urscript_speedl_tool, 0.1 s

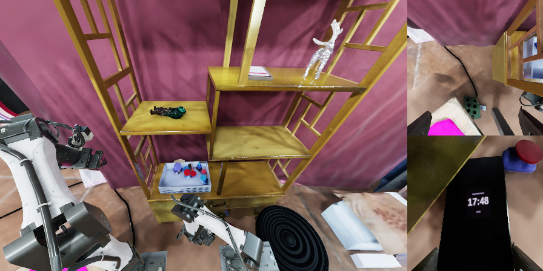R 79 1056 292, 47 79 39, 62 2 -78, 75. L -416 410 327, -4 87 49, 100 0 9, 92. Camera 1107, 2 62 78, 100 -4 0

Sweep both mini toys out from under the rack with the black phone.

speedl(in_tool([-0.003, -0.003, -0.001, 0.00, 0.00, 0.00]), a=5) # right
rq_move(160) # right
speedl(in_tool([0.000, 0.000, 0.000, 0.00, 0.00, 0.00]), a=5) # left
rq_move(0) # left
